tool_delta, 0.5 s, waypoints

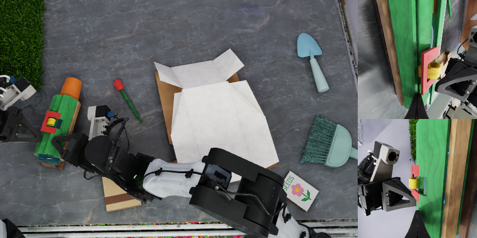R -236 767 235, -87 28 40, 28 96 -5, 0. L -287 773 247, 69 71 -13, 70 -70 -12, 0. Camera 850, 5 93 36, 100 -5 0

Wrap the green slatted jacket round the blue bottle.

R499507501497500499500 L500500500500500500500
